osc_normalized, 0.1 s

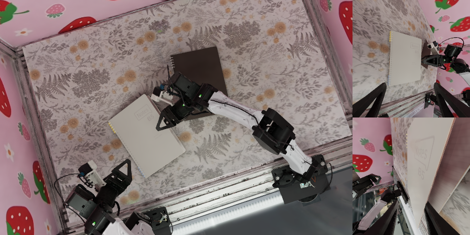R 310 123 88, -31 79 -52, 18 -49 -85, 50. L 206 299 174, 61 -51 -61, 21 -64 74, 96. Camera 178 118 1422, 11 -4 -99, -31 -95 0

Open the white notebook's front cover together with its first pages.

[0.009, 0.007, -0.003, 0.000, 0.000, 0.000, -0.06, 0.000, 0.000, 0.000, 0.000, 0.000, 0.000, -1.00]
